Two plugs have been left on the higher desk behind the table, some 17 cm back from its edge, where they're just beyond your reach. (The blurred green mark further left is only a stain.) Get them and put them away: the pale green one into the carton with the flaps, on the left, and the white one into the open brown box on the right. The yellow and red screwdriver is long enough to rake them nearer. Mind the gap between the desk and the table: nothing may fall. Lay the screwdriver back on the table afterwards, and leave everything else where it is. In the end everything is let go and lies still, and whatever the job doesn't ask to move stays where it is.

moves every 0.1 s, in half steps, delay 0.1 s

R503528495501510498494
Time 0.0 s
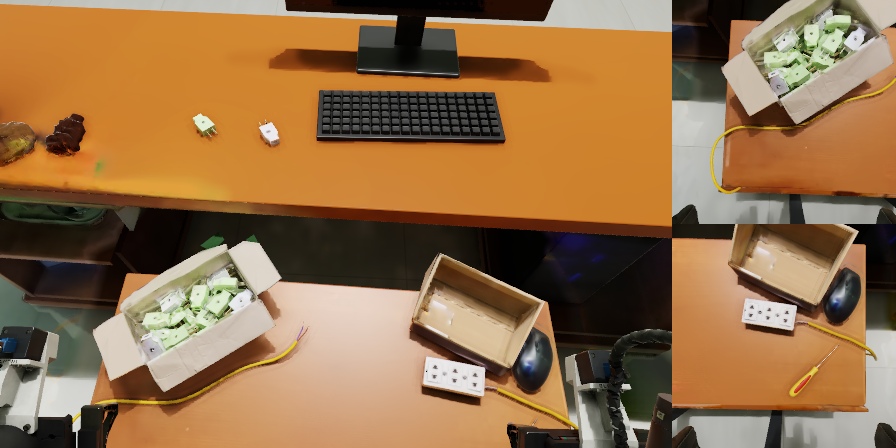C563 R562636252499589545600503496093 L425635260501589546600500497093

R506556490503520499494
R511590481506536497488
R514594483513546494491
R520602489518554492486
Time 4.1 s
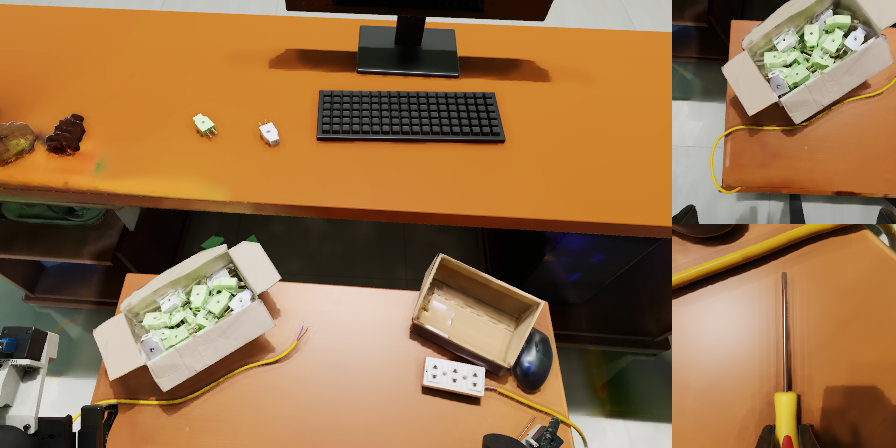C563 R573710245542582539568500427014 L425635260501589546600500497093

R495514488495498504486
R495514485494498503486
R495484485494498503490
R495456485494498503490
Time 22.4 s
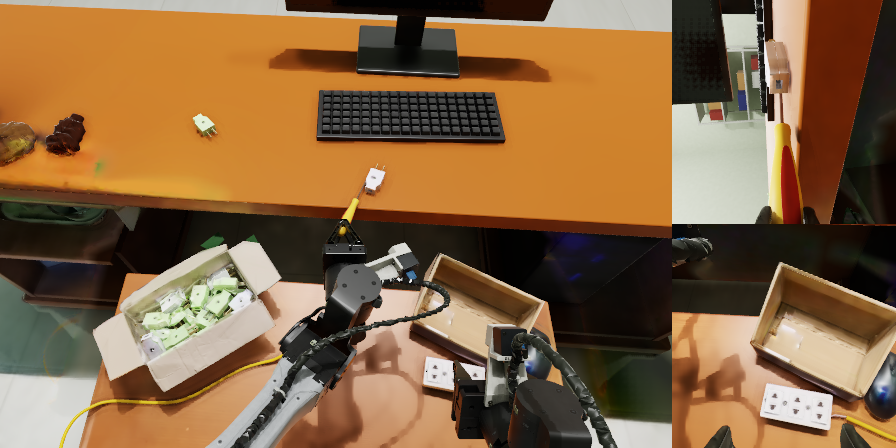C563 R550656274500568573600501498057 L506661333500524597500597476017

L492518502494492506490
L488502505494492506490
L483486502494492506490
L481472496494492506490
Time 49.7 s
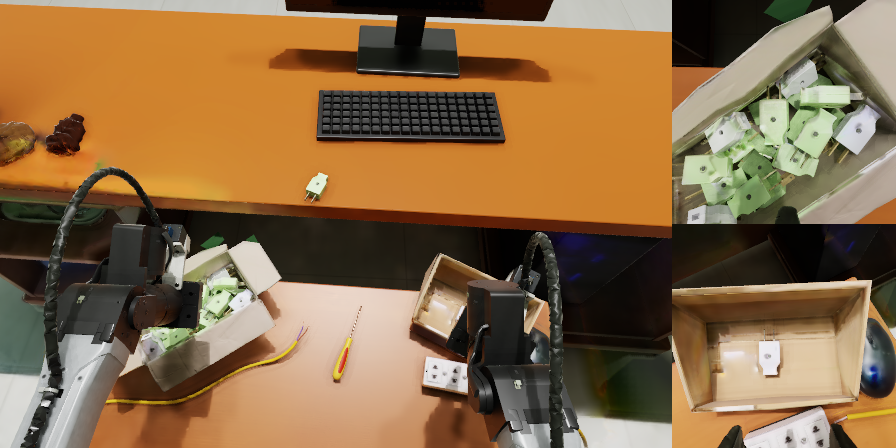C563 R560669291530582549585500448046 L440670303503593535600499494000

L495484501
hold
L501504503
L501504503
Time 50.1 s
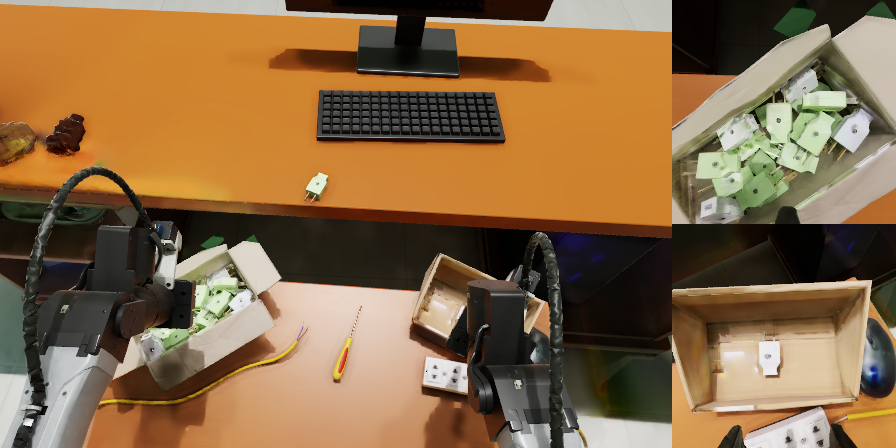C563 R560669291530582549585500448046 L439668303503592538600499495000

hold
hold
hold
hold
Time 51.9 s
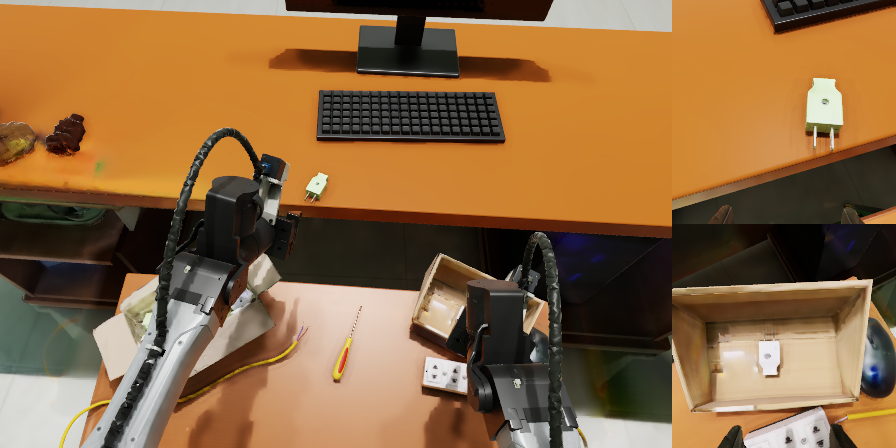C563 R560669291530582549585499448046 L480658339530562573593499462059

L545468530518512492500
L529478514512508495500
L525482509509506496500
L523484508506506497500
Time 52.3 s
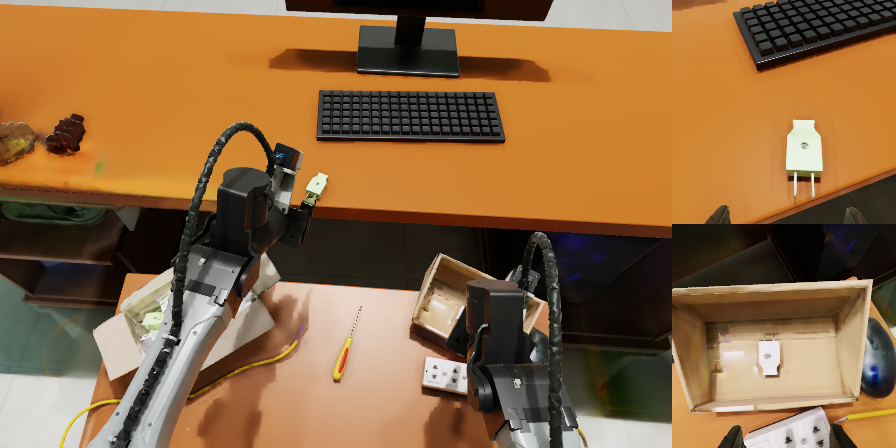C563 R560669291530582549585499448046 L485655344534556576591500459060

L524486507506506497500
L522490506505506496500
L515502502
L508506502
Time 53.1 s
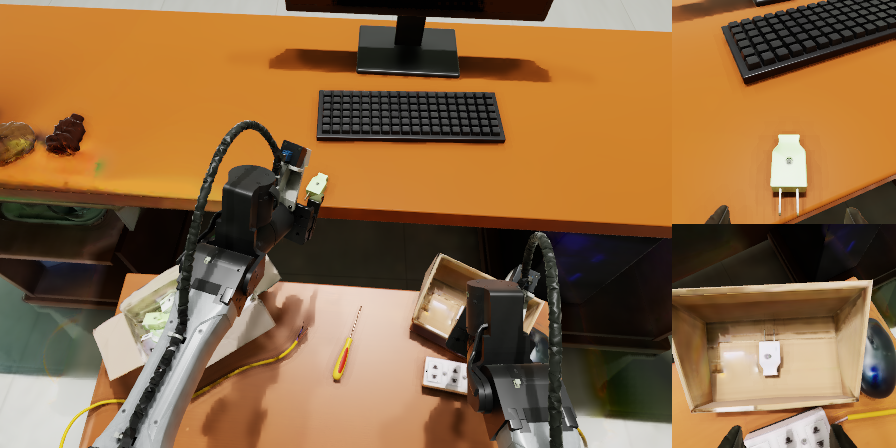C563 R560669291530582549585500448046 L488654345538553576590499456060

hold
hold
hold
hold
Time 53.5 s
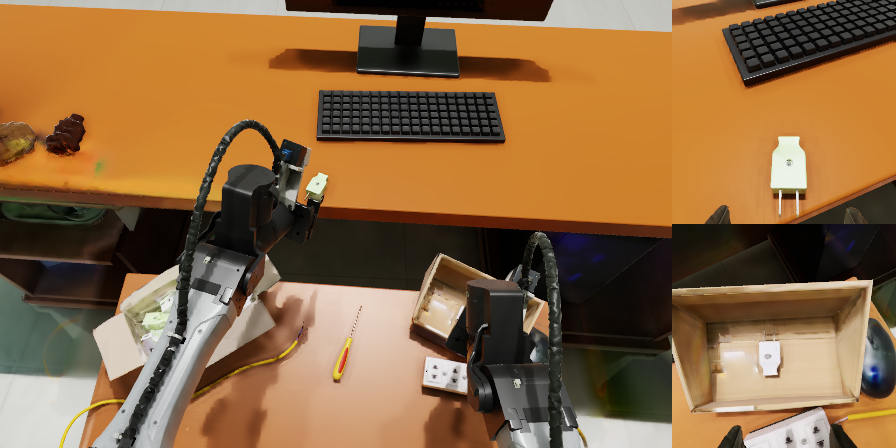C563 R560669291530582549585500448046 L488653345538553576590499456060

L507516516499500502500
L517530530496500502500
L524548543494500503494
L527568541488500505494
L524574527487500506495
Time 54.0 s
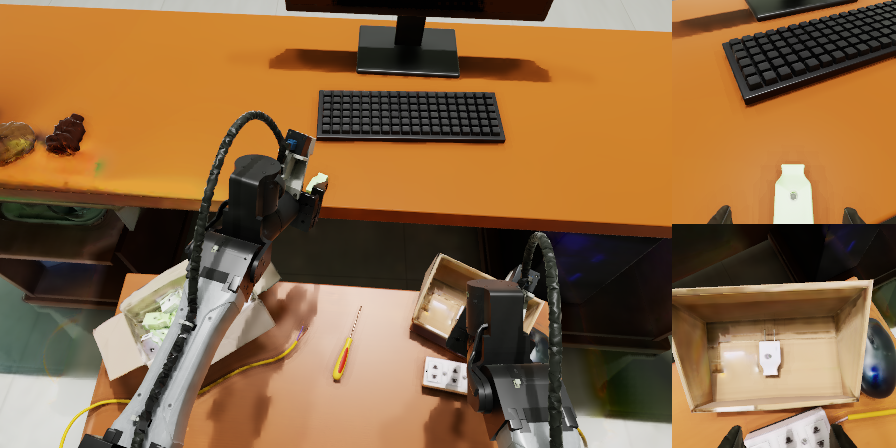C563 R560669291530582549585500448046 L490655352539550577590500455057

L517568514487498506500
L508562502488498505500
L503550502493498505500
L500536500495498504500
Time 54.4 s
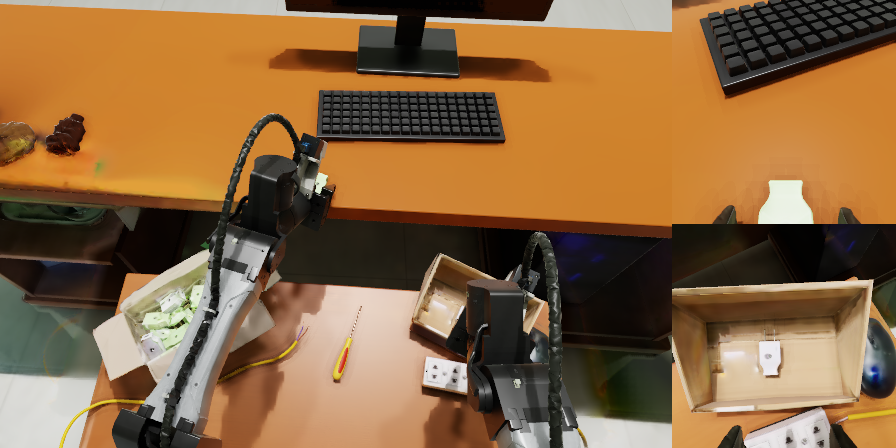C563 R560669291530582549585500448046 L494664355539554575589499454054

L500532500496498502500
L498530499496498502500
L498524499
L498524496494496503500
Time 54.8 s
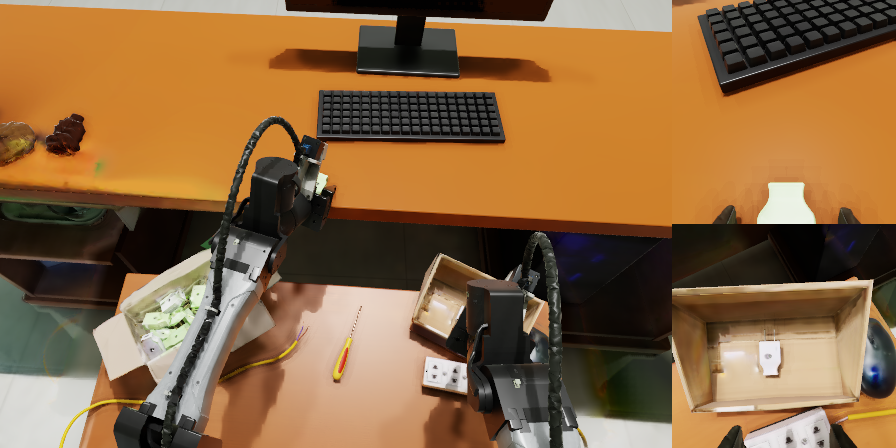C563 R560669291530582549585500448046 L494665356539553575589499454054

L497524494493496505500
L497522494493498505500
L498522492494498503500
L498522492494498503500
L498522492494498503500
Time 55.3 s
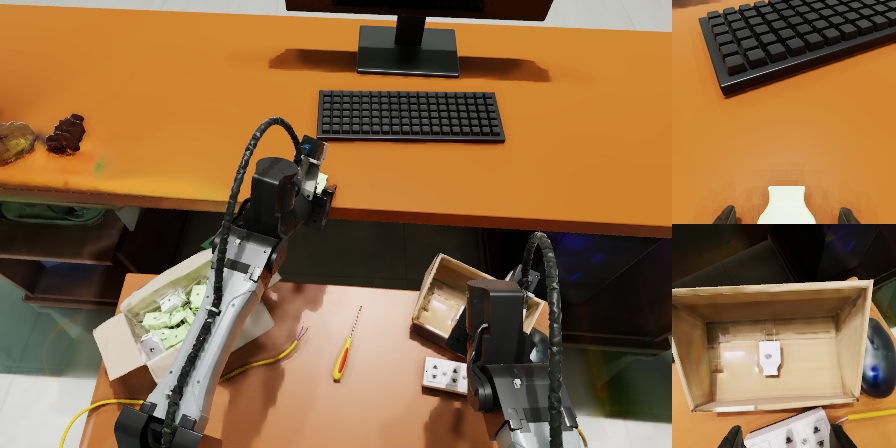C563 R560669291530582549585500448046 L494665356539552576589499455054

L498520492491500504500
L498522492491500504500
L498520492491500504500
L499520495494500503500
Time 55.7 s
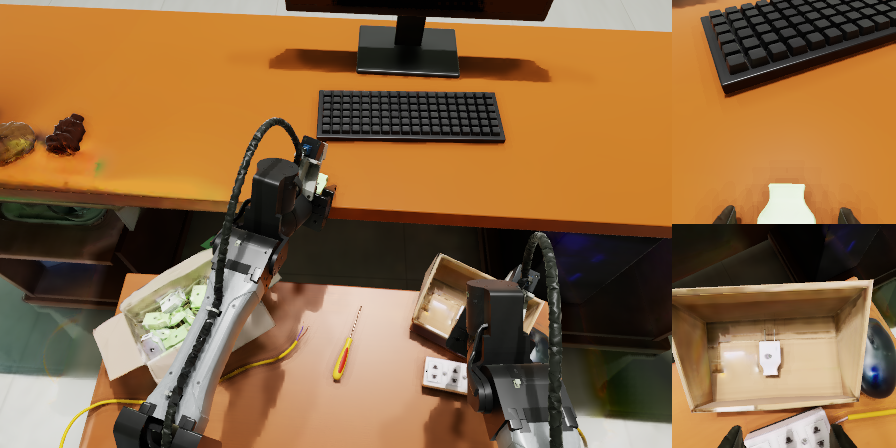C563 R560669291530582549585500448046 L494665356538553576590500456054

L500518496494500503500
L499518497
L499518497
L500518500
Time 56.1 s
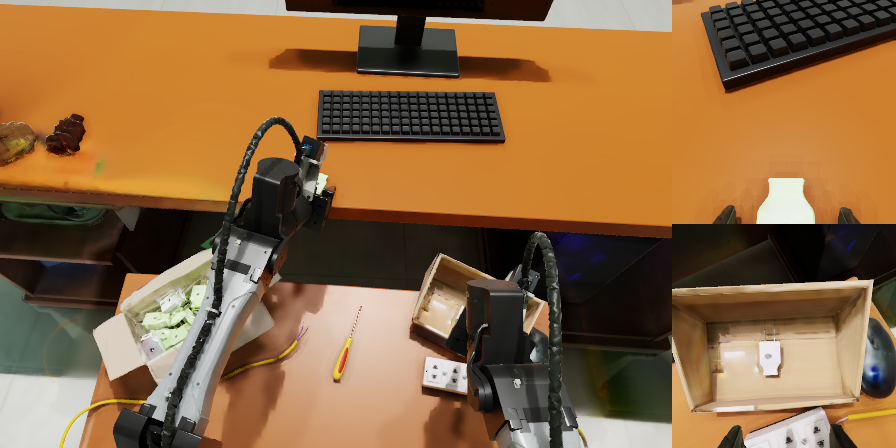C563 R560669291530582549585500448046 L494665355537554575590500456054

L501518503
L501516503
L501516503498502499460
L501516503498502499460
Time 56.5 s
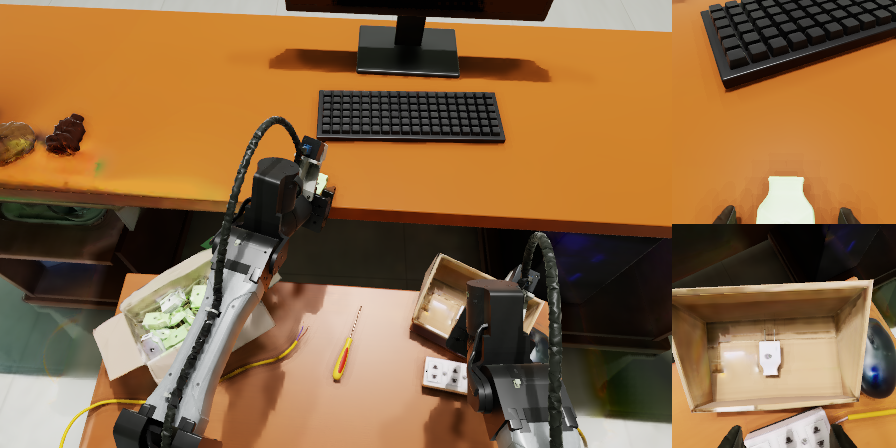C563 R560669291530582549585500448046 L494665354538555575589499455035

L497516505499500502465
L496516502499500502475
L496516502499500502474
L495516504497500501474
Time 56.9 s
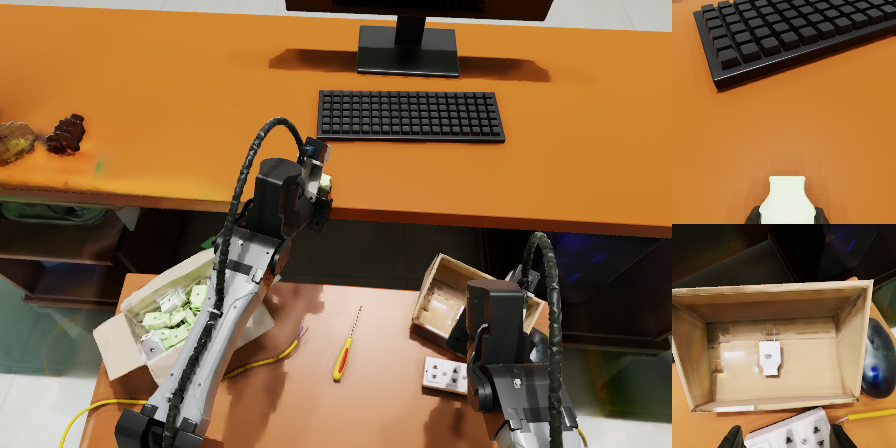C563 R560669291530582549585500448046 L495665354538554575589500455026

L495518501
L496516502
L492494493
L490474485
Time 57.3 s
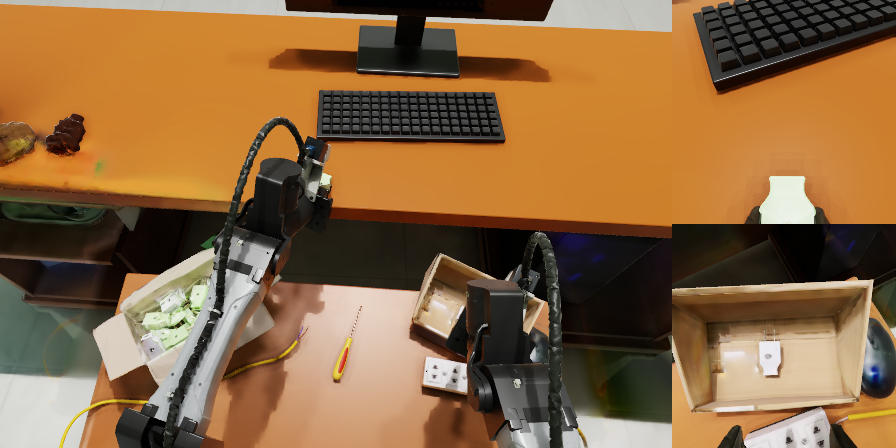C563 R560669291530582549585500448046 L495665355538554575589500455026

L485454473
L481436464
L462424446492494502490
L446412437490490501490
L416402420485482503490
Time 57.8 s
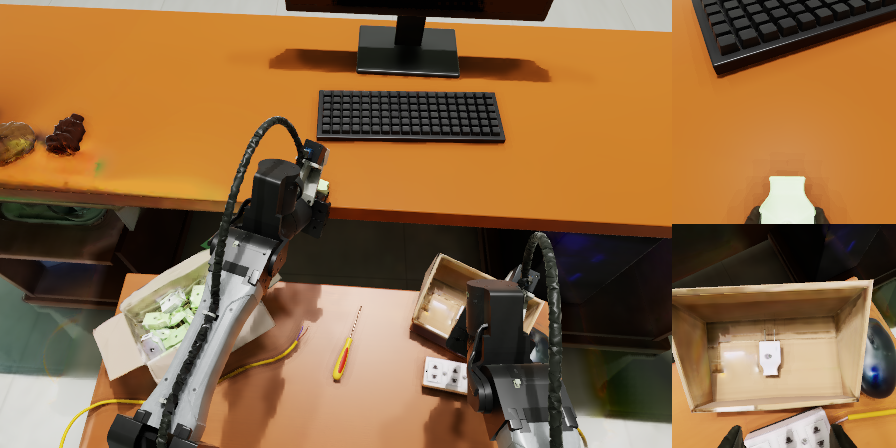C563 R560669291530582549585500448046 L492664348536562570589499455026

L389396412480476503490
L370394405480470503490
L363396401480468503490
L367404402486468501490
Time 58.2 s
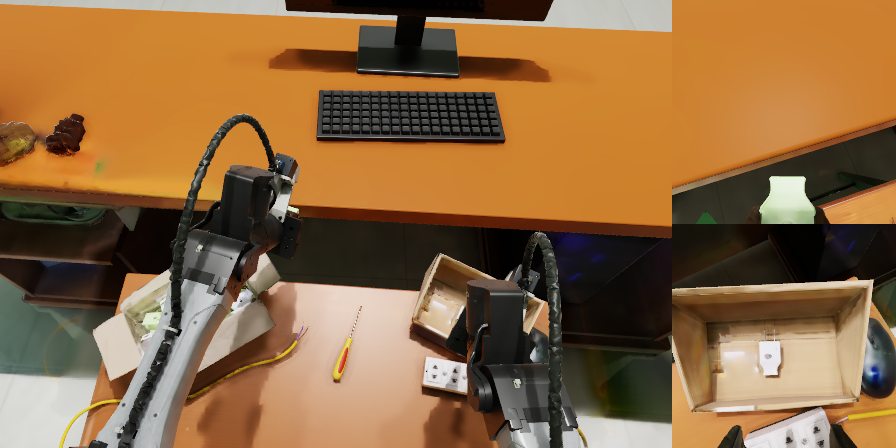C563 R560669291530582549585500448046 L475664333523580556594497466026

L375410404492468502490
L383436410495470501490
L387454420497470501490
L394470431502472501490
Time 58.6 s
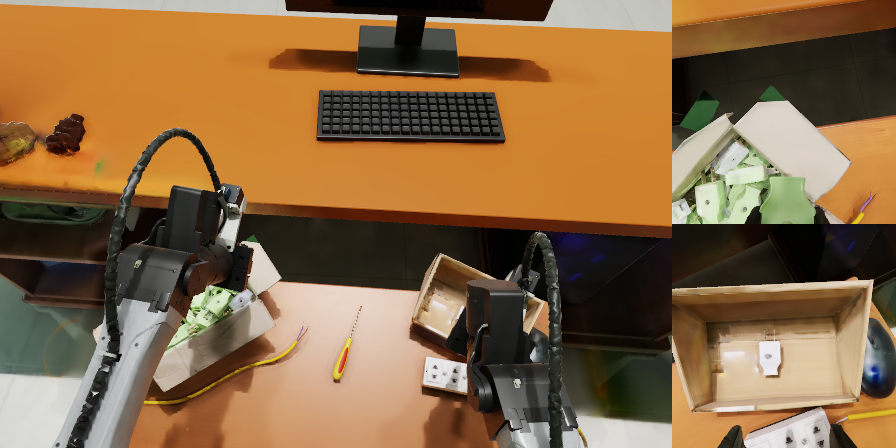C563 R560669291530582549585500448046 L456668314511591539598497479026

L398478440503472502490
L417466460511476501490
L432454478517480503490
L459436504527486501490
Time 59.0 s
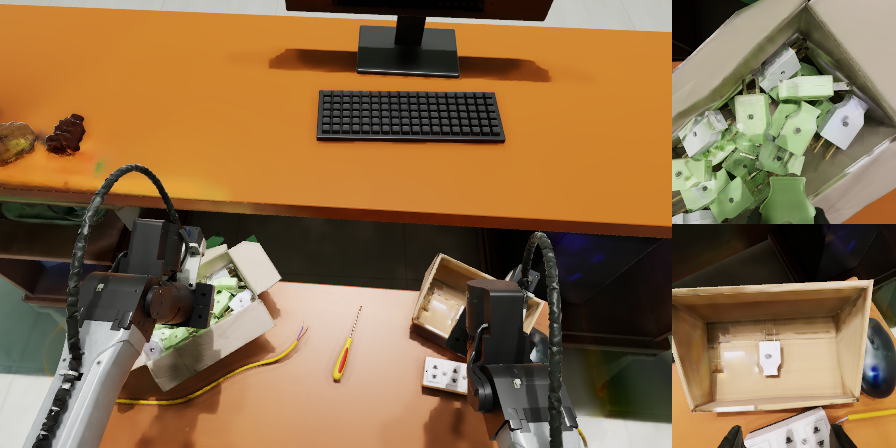C563 R560669291530582549585500448046 L441677301504597524600499491026

L477424519532490500490
L489416531536494497490
L493414533536494497490
L493414533536494497490
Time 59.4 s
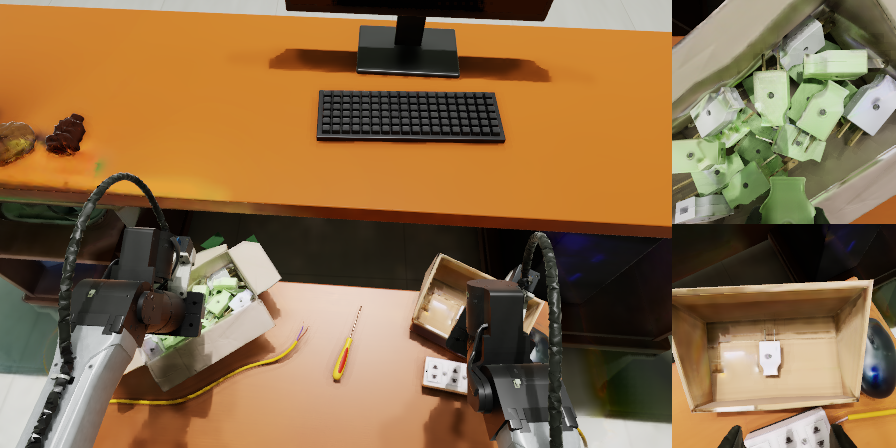C563 R560669291530582549585500448046 L440679299502597523600500492026

L493416533536494497490
L494420531534494496490
L496436528529496498490
L499460522520498497490
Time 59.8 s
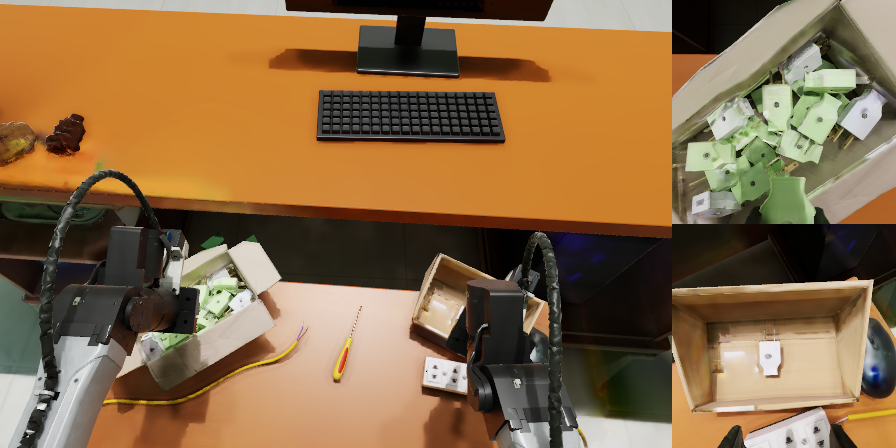C563 R560669291530582549585500448046 L439670301503594534600499494026

L501484514510498499490
L501498510
L501502503
hold
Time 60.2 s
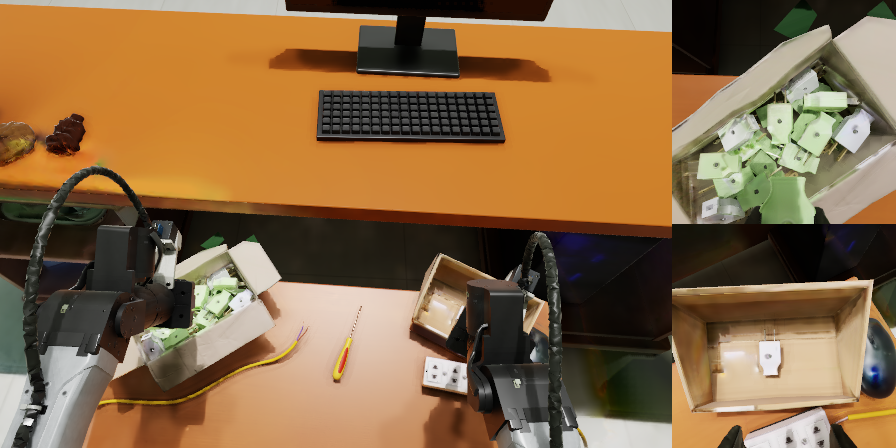C563 R560669291530582549585500448046 L439668303503592538600499495026

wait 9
L501526505
L501550510
L500574516
L501588519
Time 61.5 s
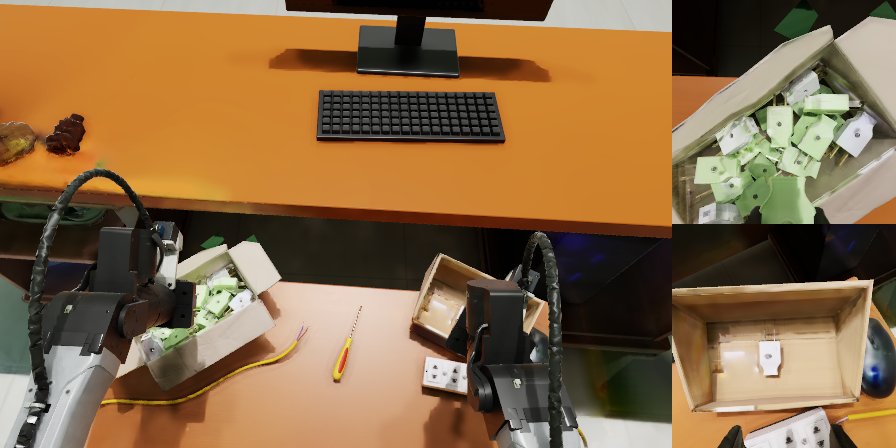C563 R560669291530582549585500448046 L439672303503593538600499495026

L502584524
L501576526
L501560523
L501550519
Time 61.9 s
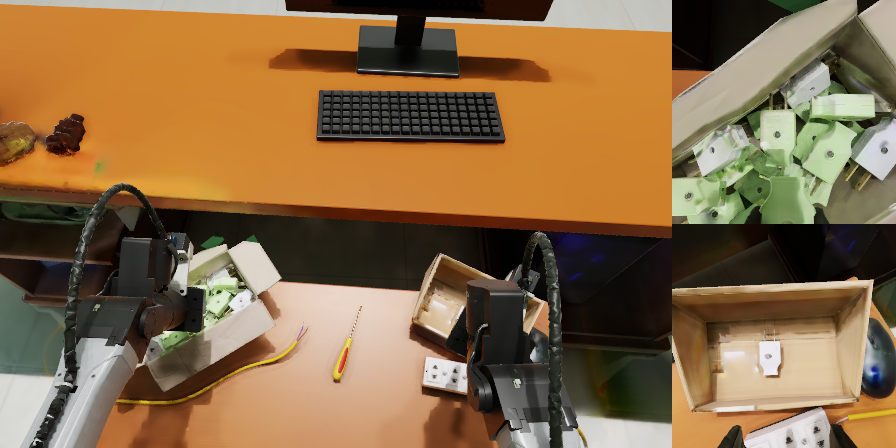C563 R560669291530582549585500448046 L439683305503593536600499495026

L501546514
L502546513
L501538510
L501528505
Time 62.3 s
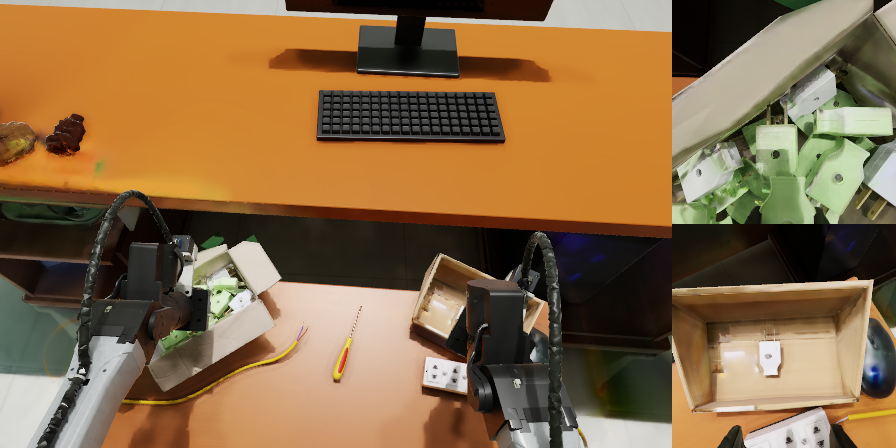C563 R560669291530582549585500448046 L439688307503592538600499495026

L501520503498502499522
L500516500498502499522
L501516498497502501519
L500518496
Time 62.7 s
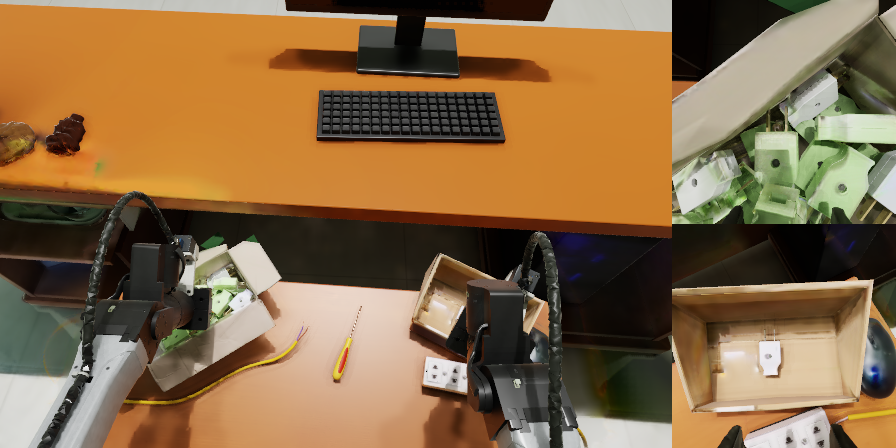C563 R560669291530582549585500448046 L439689308503592539600499495047

L500518496
L500516496
L501510498
L501504498
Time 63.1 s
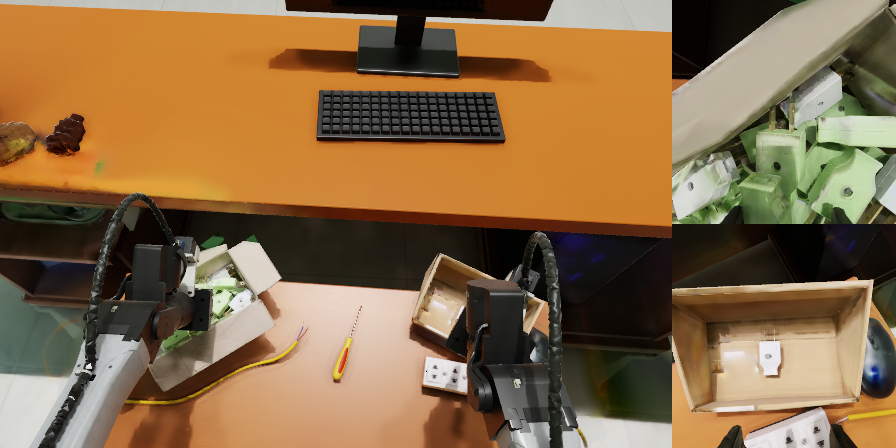C563 R560669291530582549585500448046 L439690308502592538600500495047

L502502497
L501502498
L501502498
L501502498
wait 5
L501478494
L500454491
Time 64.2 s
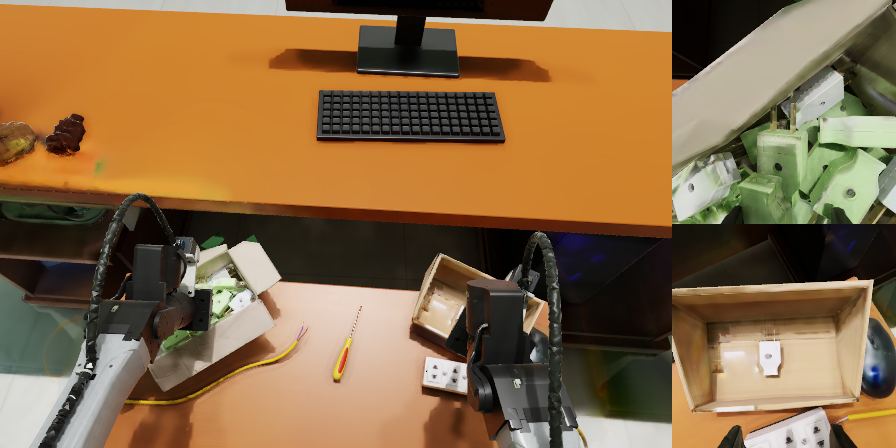C563 R560669291530582549585500448046 L438691307502593537600500495047

L501426489
L501396494
L501372487508500498500
L500354475510500499500
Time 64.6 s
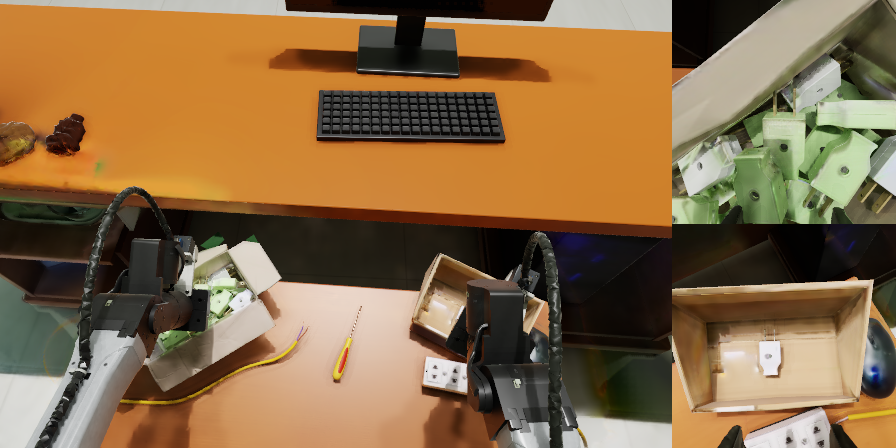C563 R560669291530582549585500448046 L438685306502594533600500495047

L499346453510500499500
L497344436510500499500
L499366428507500499500
L497386432505500499500
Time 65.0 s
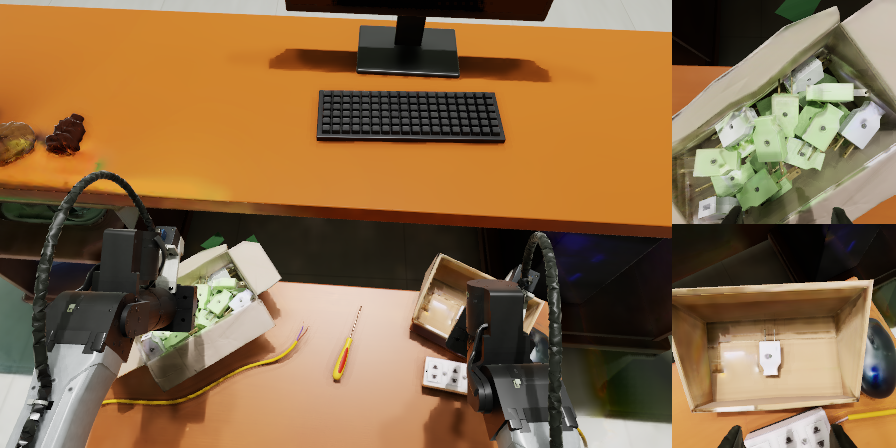C563 R560669291530582549585500448046 L438669300502594535600500495047

L499422453
L500446472
L501460487507500499500
L501460494510500499500
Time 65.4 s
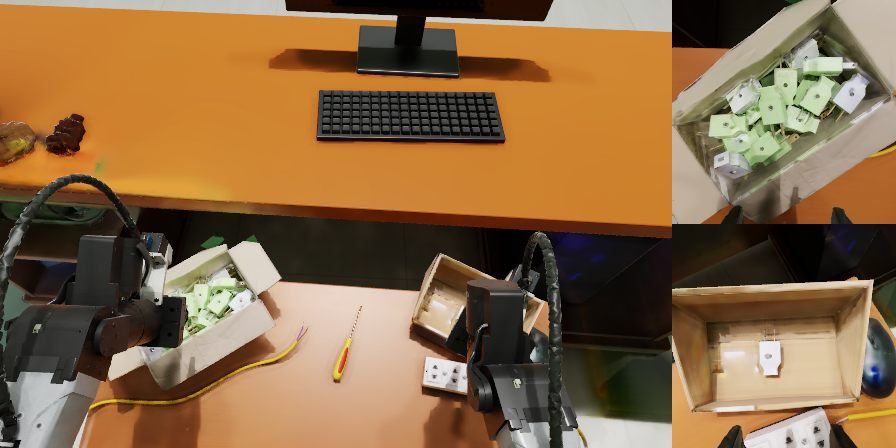C563 R560669291530582549585500448046 L438662294502594533600500495047

L501458498513500498500
L501458498513500498500
L501460498513500498500
L502468501510500499500
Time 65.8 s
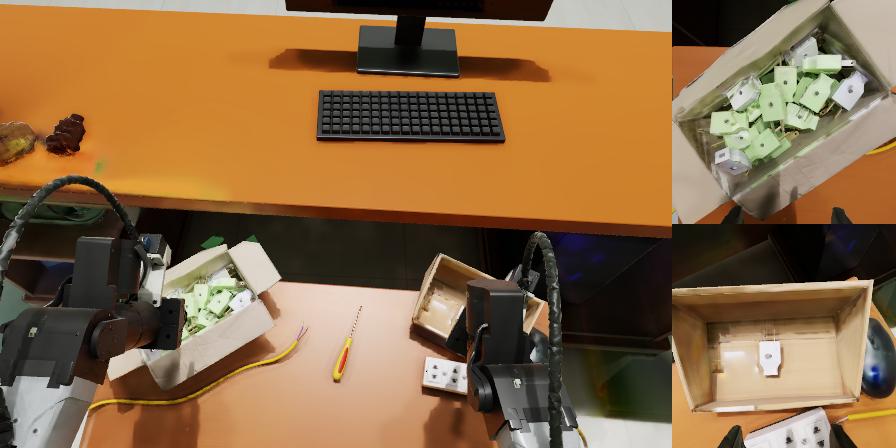C563 R560669291530582549585500448046 L438660293502594535600500495047

L501482503
L501496503
L500506500
L500506500
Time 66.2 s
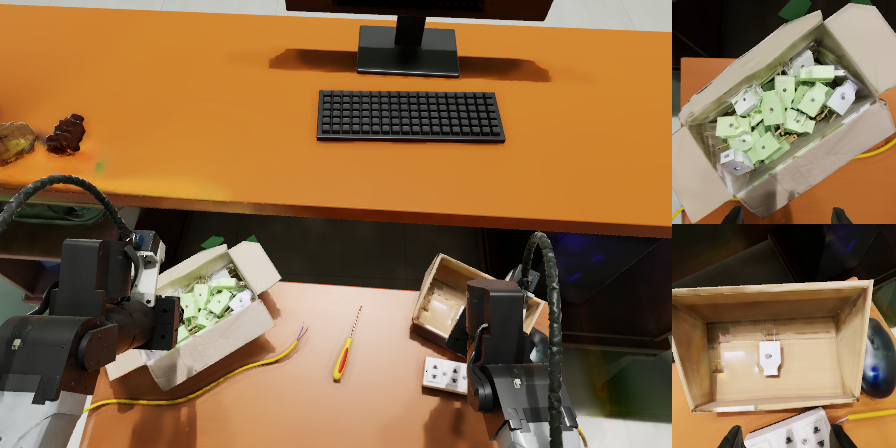C563 R560669291530582549585500448046 L438656293502592538600500495047

L500506500
L500506500
L499506502
L499506502
L500506500
L500506500
L499506502
L499506502
L500506500
L500506500
L500506500
L500506500
L500504500
L500504500
L500504500
L500504500
L500504500
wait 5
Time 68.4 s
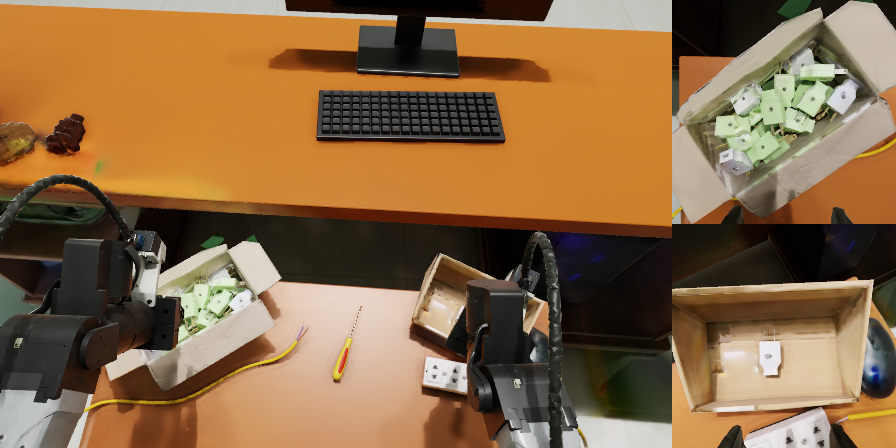C563 R560669291530582549585500448046 L438656293502593538600500495047

hold
hold
hold
hold
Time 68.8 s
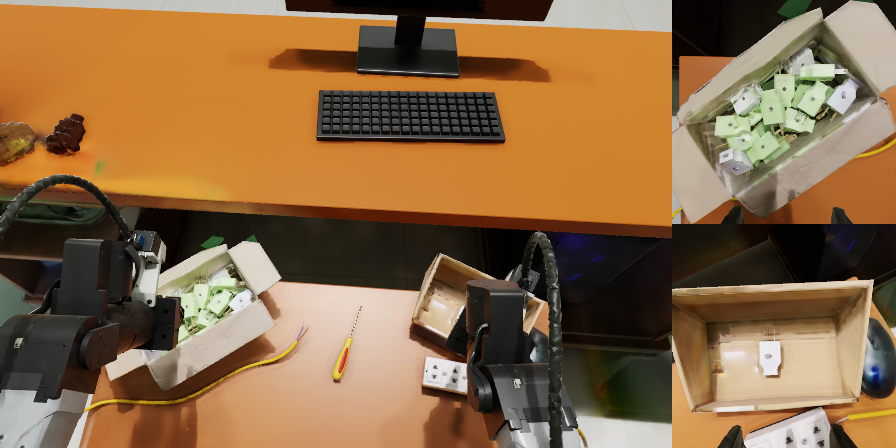C563 R560669291530582549585500448046 L438656293502593538600500495047

done
